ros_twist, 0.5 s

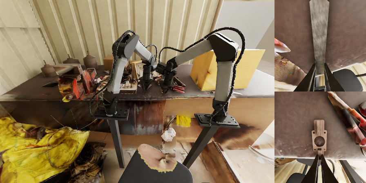R 231 -44 27, 14 3 -99, 17 -99 -1, 8. L 272 109 22, -10 5 -99, -49 -87 1, 21. Camera -433 109 491, 81 7 -58, 9 -100 0

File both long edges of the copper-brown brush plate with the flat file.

right_twist: {linear: {x: 0.000, y: 0.001, z: -0.002}, angular: {x: 0.01, y: 0.00, z: 0.00}}
right_gripper: {position: 0.000}
left_twist: {linear: {x: -0.001, y: -0.001, z: -0.001}, angular: {x: 0.00, y: -0.01, z: 0.00}}
left_gripper: {position: 0.000}
